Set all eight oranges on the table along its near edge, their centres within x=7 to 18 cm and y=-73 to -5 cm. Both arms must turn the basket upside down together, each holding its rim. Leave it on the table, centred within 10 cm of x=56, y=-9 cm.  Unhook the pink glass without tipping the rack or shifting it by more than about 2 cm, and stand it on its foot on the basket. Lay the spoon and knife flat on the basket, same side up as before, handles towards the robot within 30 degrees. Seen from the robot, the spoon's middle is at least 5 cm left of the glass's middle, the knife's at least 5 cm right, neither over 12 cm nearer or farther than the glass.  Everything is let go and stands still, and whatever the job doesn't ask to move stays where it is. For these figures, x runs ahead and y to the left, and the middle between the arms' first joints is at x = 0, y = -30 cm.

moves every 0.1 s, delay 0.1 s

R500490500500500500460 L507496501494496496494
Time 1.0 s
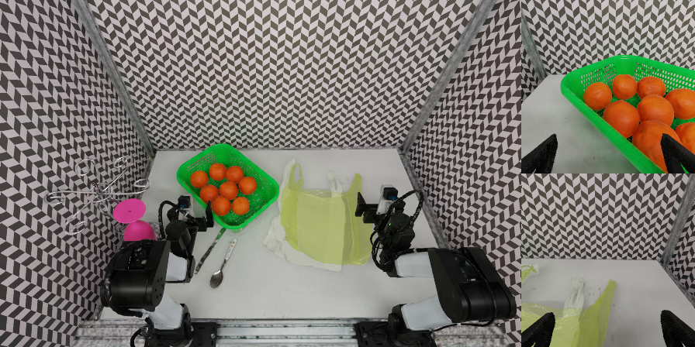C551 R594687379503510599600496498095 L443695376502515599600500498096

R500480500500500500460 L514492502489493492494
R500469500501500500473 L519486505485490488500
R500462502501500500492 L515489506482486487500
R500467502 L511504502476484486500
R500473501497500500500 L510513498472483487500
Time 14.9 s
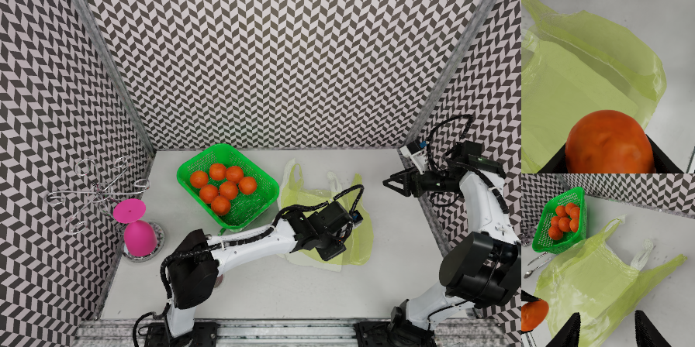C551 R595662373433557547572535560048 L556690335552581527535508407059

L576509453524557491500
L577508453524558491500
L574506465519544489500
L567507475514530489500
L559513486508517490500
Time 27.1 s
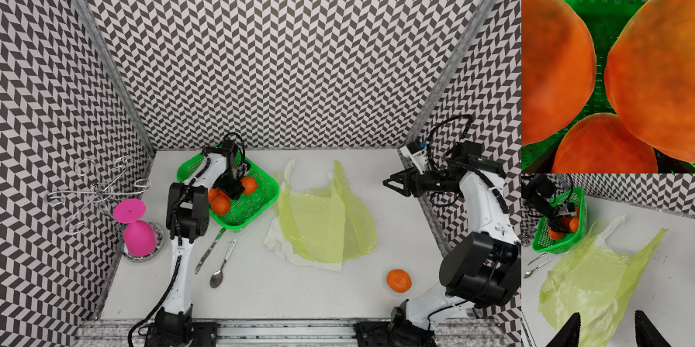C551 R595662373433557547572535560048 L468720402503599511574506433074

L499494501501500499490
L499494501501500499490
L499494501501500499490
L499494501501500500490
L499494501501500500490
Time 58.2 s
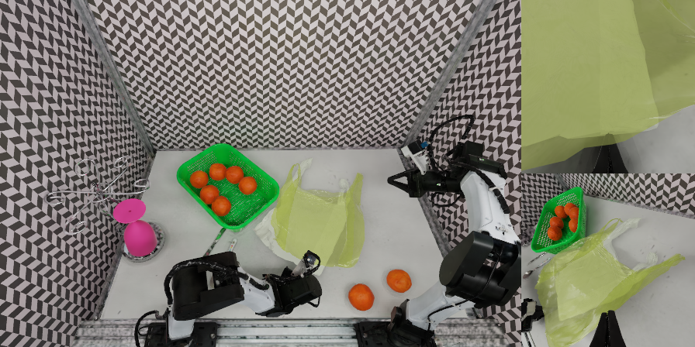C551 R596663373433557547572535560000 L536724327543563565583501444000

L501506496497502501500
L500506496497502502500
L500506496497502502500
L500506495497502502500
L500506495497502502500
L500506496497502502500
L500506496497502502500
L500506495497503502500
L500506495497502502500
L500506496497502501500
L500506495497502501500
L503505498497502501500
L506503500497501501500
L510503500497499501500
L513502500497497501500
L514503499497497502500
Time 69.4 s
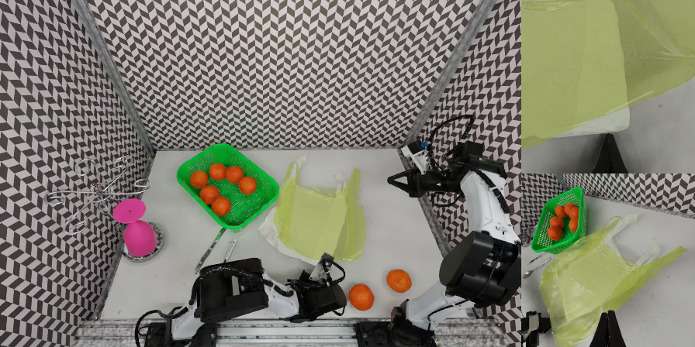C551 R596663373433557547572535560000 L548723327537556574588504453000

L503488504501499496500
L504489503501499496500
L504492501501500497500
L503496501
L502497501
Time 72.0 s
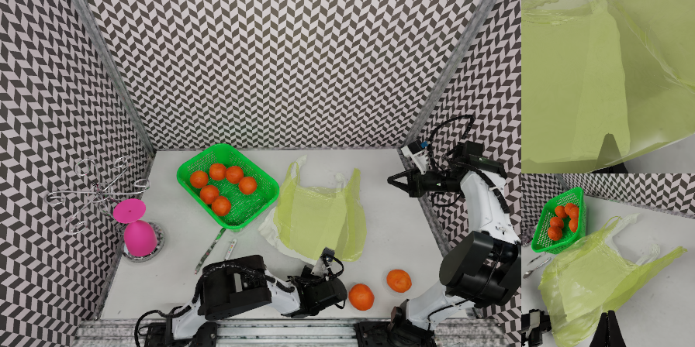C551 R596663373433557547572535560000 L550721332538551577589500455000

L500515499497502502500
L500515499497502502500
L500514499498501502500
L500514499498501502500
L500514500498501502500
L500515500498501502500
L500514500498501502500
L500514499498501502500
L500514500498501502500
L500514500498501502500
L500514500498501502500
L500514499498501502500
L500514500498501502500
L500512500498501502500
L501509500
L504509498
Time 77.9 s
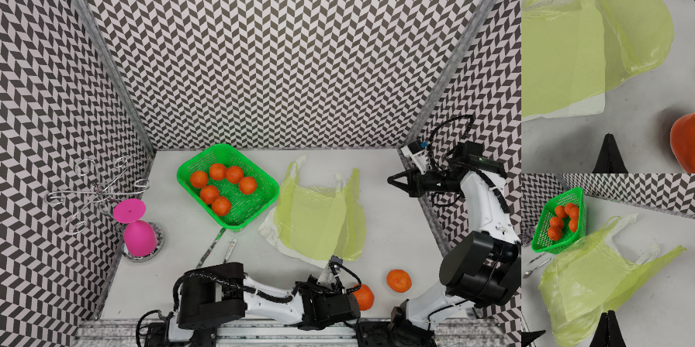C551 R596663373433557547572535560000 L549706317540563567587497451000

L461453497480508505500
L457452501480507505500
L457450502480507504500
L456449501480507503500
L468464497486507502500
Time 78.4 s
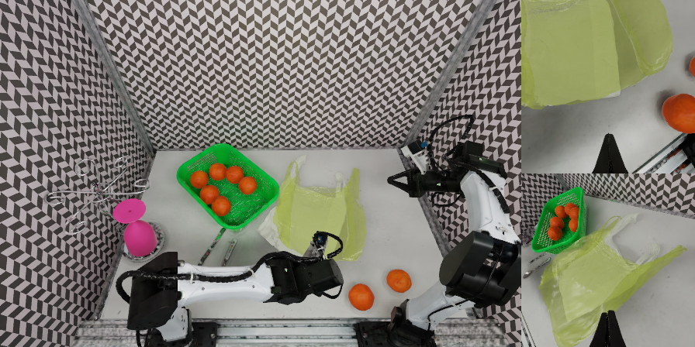C551 R596663373433557547572535560000 L536690319539577551586490450000

L480480493491506502500
L491494490495506502500
L496495493497504500500
L500491496499503498500
L502490498500503496500
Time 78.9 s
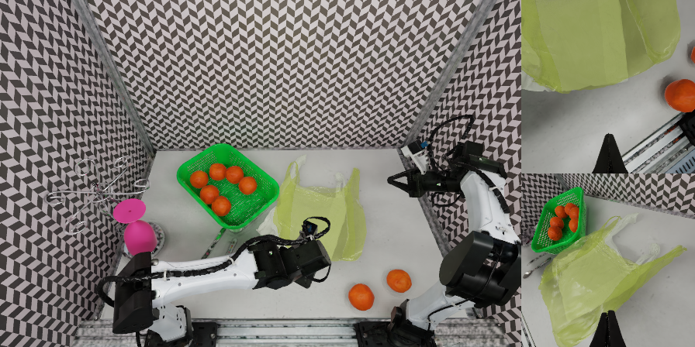C551 R596663373433557547572535560000 L529685319536584541585489449000

L503489499500502496500
L503489499500502496500
L503489500501502496500
L504488500501502495500
L504488500501502495500
L504488500501502495500
L504488500501502495500
L490489518501506499540
L476490537502510502540
L464491552503512505540
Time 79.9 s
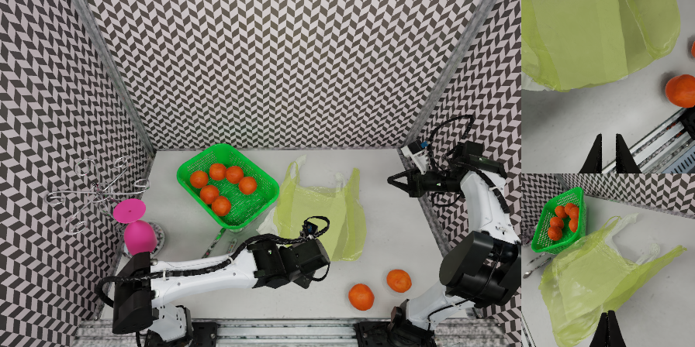C551 R596663373433557547572535560000 L526685323536585539583489446039

L459495554503516507540
L460500547503520510540
L461503545502522511524
L463501545502523511508
L465500547502523510500
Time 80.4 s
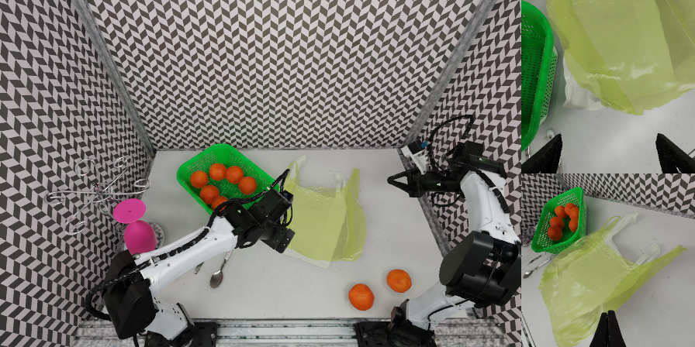C551 R596663373433557547572535560000 L509684345531587538578499438088

L465501548502523511500
L465503547502523511500
L466504546502523511500
L467505544502523511500
L469507542502524512500
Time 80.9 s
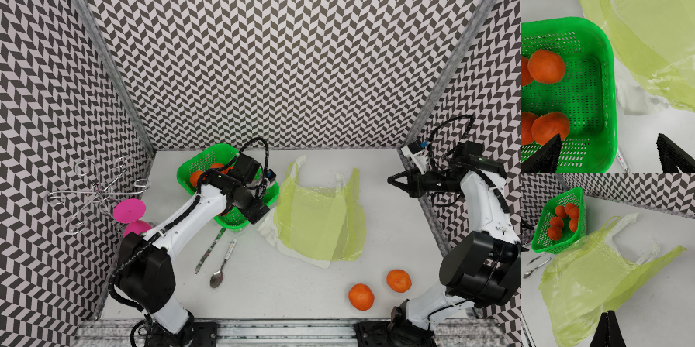C551 R596663373433557547572535560000 L491685370524591535562513423088

L469508540502524512500
L470510540501524513500
L469510539501523513500
L468510540501523513500
L467511539501522513500
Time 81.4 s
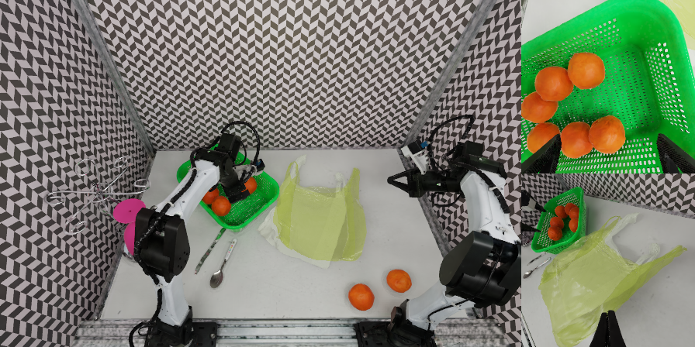C551 R596663373433557547572535560000 L479688387518593533541523412088

L466511540501522514500
L465512539501521514500
L464513539501521515500
L463514538500521515500
L462514539500520515500
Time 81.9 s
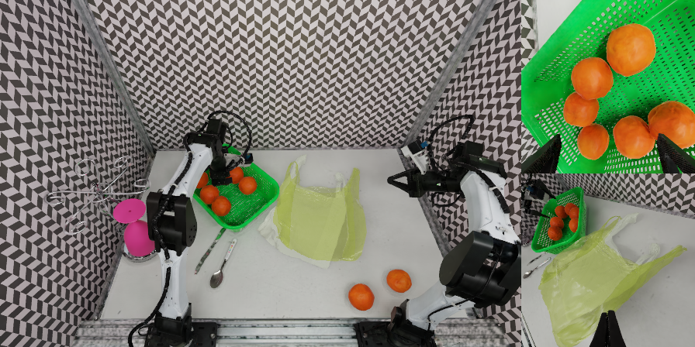C551 R596663373433557547572535560000 L465691407510594534515532407088

L462515538499520515500
L473513521498515511500
L485511503496510507500
L495509489494506503500
L499505492496503501500
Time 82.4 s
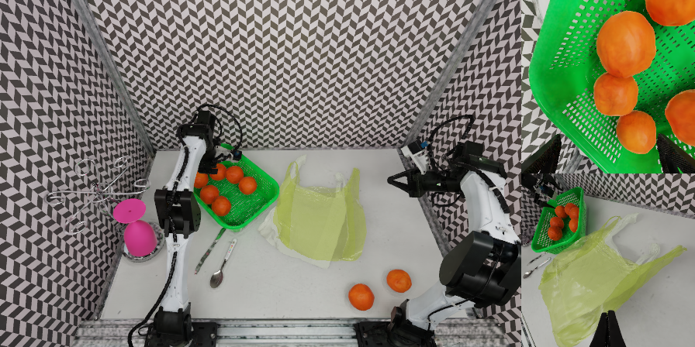C551 R596663373433557547572535560000 L454694420503593536494536407088

L500504494497501500500
L500504495497501500500
L500503495
L500503496
L500503497
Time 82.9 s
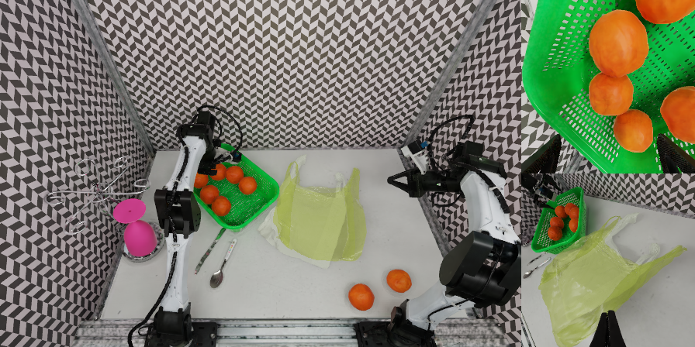C551 R596663373433557547572535560000 L454695419503594534492534406088

L500503498
L500504498
L500503498
L500503498
L500503498
L500504498
L500504498
L500504498
L500516504
L500529509
L500542514
L501549515
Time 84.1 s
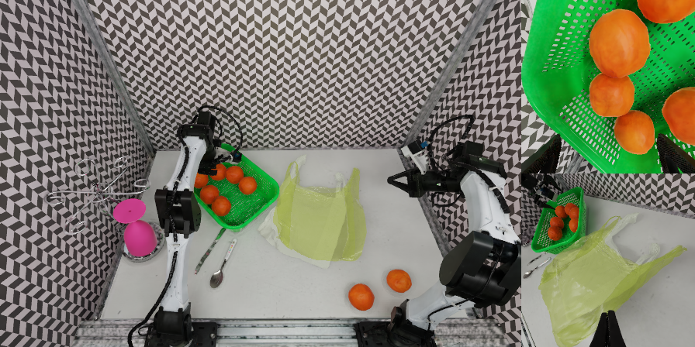C551 R596663373433557547572535560000 L454698421503594534491534406088

L501541511
L500533510
L500526509
L500525509
L500527506
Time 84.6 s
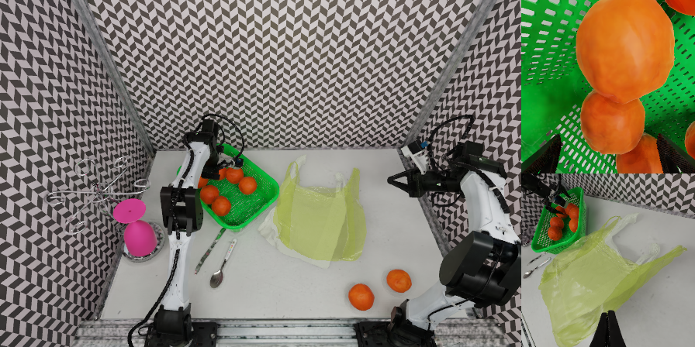C551 R596663373433557547572535560000 L455708425503594534491534406088

L500526504
L500523503
L500521503
L500520503
L500519503
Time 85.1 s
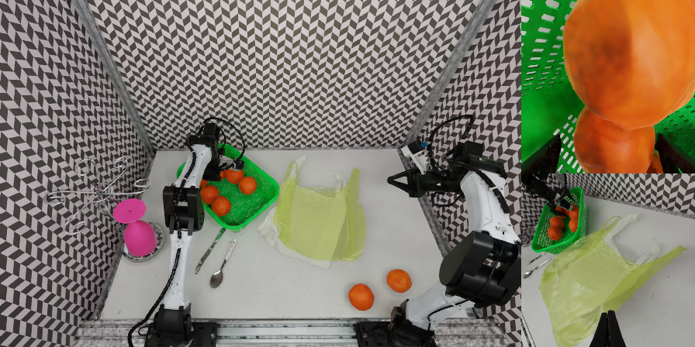C551 R596663373433557547572535560000 L455714426502594533491533406088

L500517503
L500512503
L500509502
L500508501
L499508501
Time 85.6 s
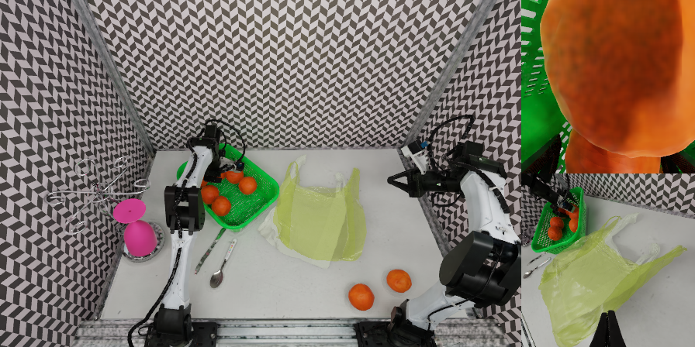C551 R596663373433557547572535560000 L455716427502594533491533406088

L499509500
L500509500
L499508500
L499508500
L499508500
L500508500
L500508500
L499507500
L499506500
L499505500
L500505500
L500505500
L499505500
L500505500
L499505500
L499505500
L499505500
L499505500
L500505500499499499495
L500505500499499499495
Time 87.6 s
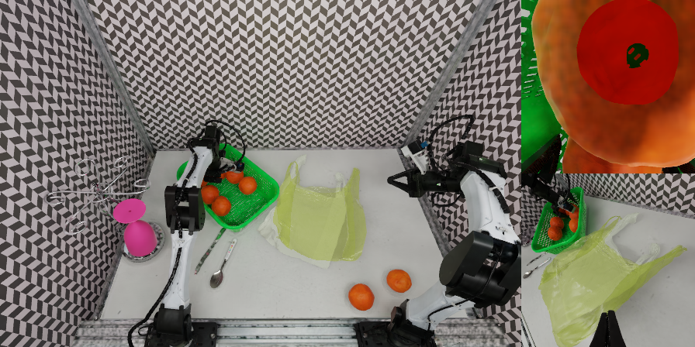C551 R596663373433557547572535560000 L455717427502594533491533406088

L499505500499499499490
L499504500499499499490
L499503500500499499490
L499503500500499499490
L499503499499499499490
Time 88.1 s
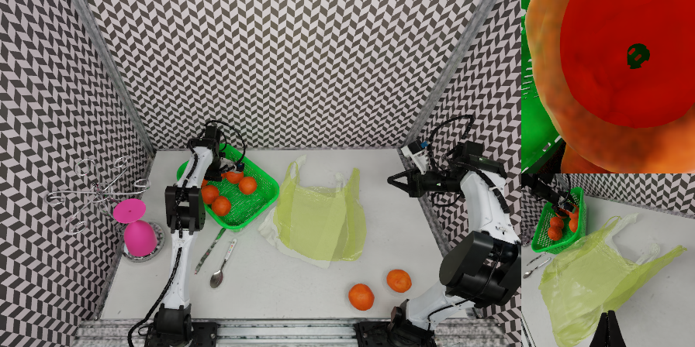C551 R596663373433557547572535560000 L455718427502594533491533406070

L499503498499499499490
L499503498499499499490
L499503498499499499490
L499504498499499499490
L499503498499499499490
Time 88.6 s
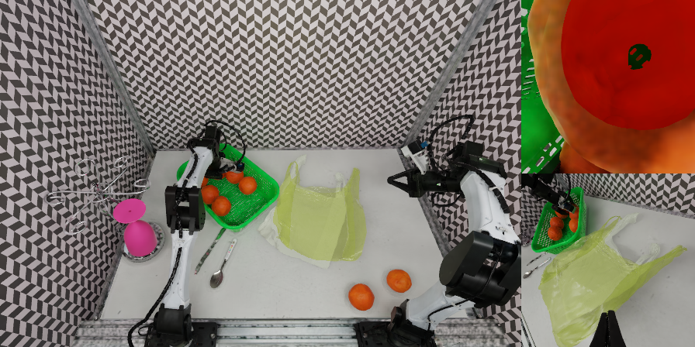C551 R596663373433557547572535560000 L455718427502594533491533406057

L499503498499499499490
L499502498499499499495
L499503498499499499495
L499503498499499499495
L499502498499499499505
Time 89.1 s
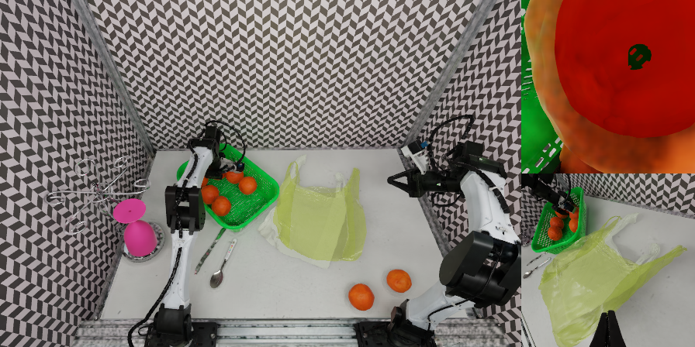C551 R596663373433557547572535560000 L455718427502594533491533406057

L499503498
L499503498
L499502498
L499503498
L499503498
L499503498
L499502498
L500503498
L499502498
L499502498
L499502498
L499486492
L499469486
L498452480
L498437477
L503427475
L507424472502498498500
L519425465501496497500
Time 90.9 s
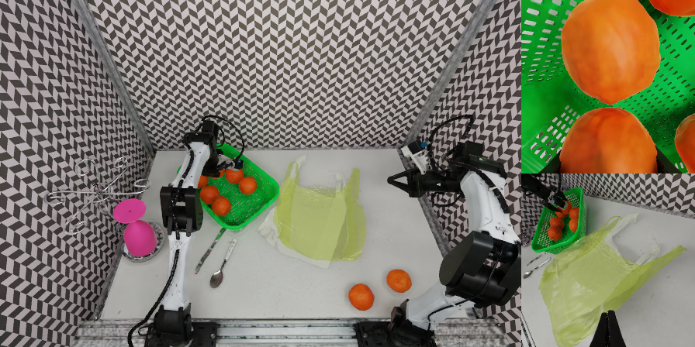C551 R596663373433557547572535560000 L454706421502595530491530405057

L528428459501494496500
L543438448499496495500
L550449440498498495500
L554467432497501495500
L555479431498502495500
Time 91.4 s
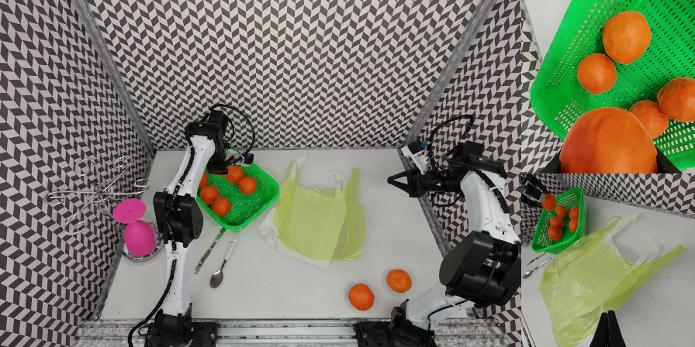C551 R596663373433557547572535560000 L468685404506596529494529405057

L556485433499502495500
L557484439501502494500
L557483442502502494500
L555484441502502494500
L554485439501502494500
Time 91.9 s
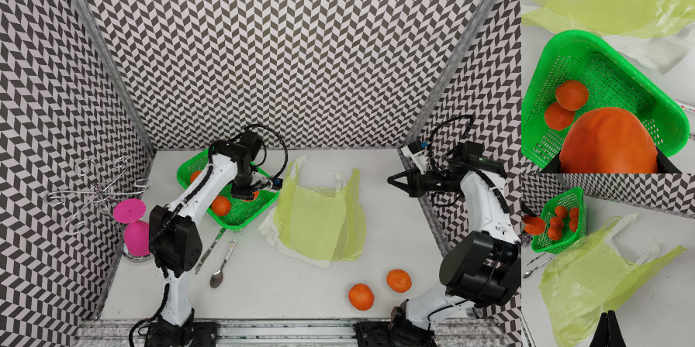C551 R596663373433557547572535560000 L492683376512597522486523404057

L553487437500501494500
L550488437500501494500
L548490436499502495500
L544491435498502495500
L541492435498503496500
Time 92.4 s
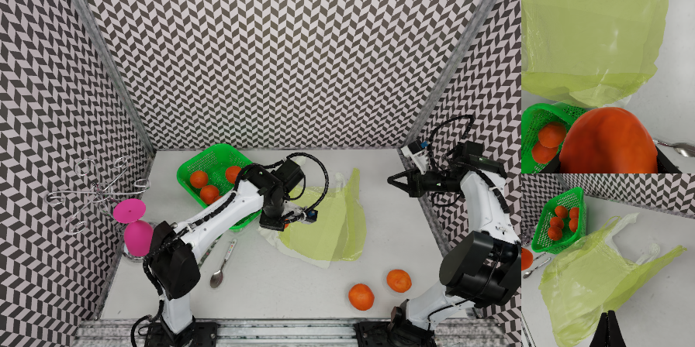C551 R596663373433557547572535560000 L515682349518597517477521405057

L538493434497503496500
L537493434497503496500
L537493434497503497500
L537494434496504497500
L538503440496503497500
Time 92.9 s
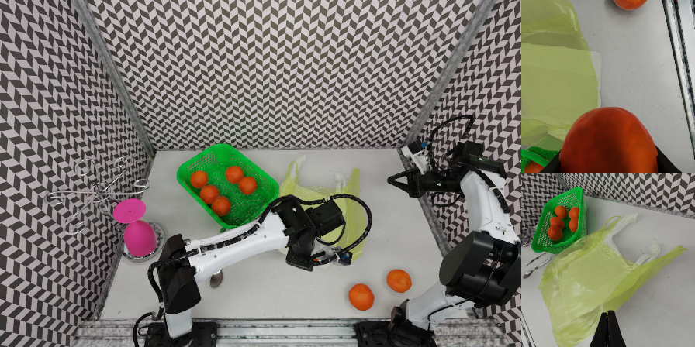C551 R596663373433557547572535560000 L534682317523597509465517408057

L539513447496503498500
L532530467497500499500
L529540485498498497500
L524547498499497496500
L521552504500497497500
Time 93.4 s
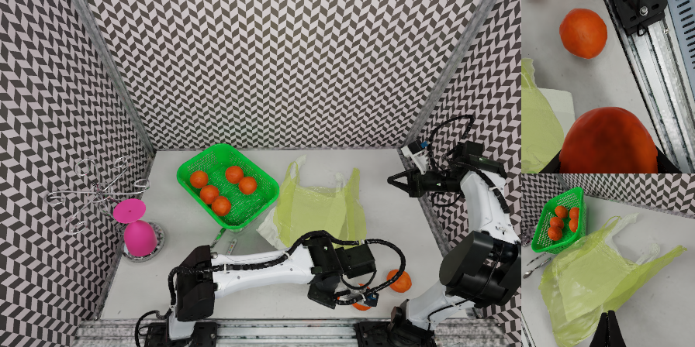C551 R596663373433557547572535560000 L545692303522597505461514409057

L523553504500498496500
L524552505500499495500
L522543505500499495500
L521535504501499495500
L518526504500499495500
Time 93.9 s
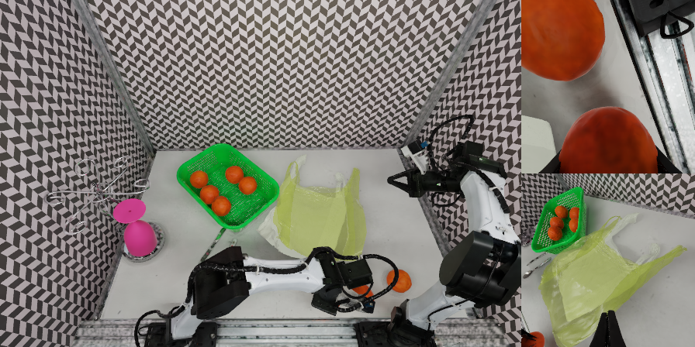C551 R596663373433557547572535560000 L550714304521598505462513408057

L515523504500499496500
L510515503500499497500
L506509502
L503506501
L501507501
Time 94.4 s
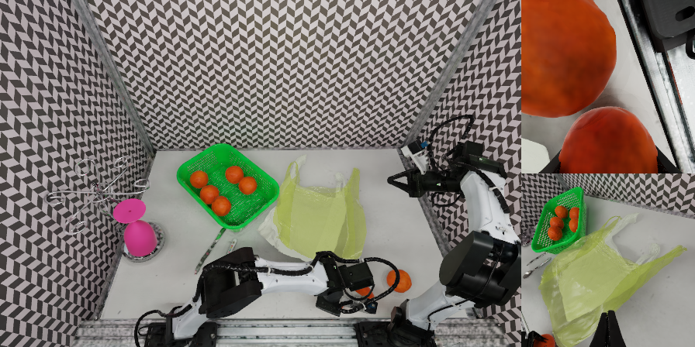C551 R596663373433557547572535560000 L555719305525597506462515409057

L499507500
L499507500
L499507500
L499507500
L499507500
L498507500
L498507500
L498506500
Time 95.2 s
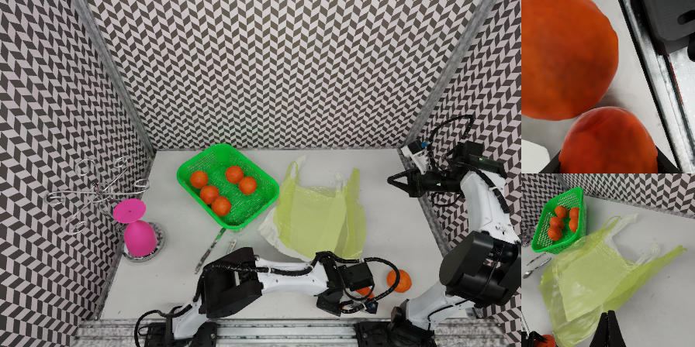C551 R596663373433557547572535560000 L555720305526596506463516409057

L498506500
L498505500499499501535
L498505500499499501535
L498504500499499501521
L498502500
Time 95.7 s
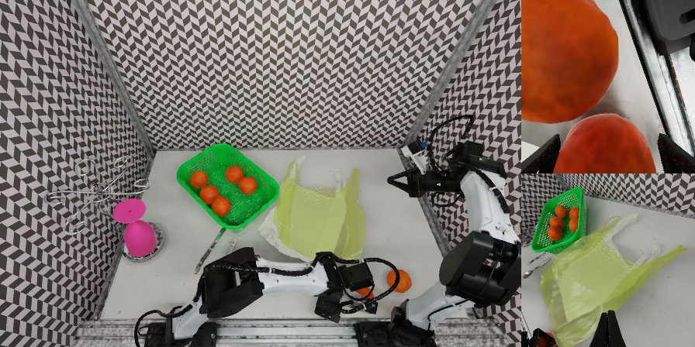C551 R596663373433557547572535560000 L555720305525597506463515408090

L494487499
L490473498
L485451497
L483430497
L483409497500500496500
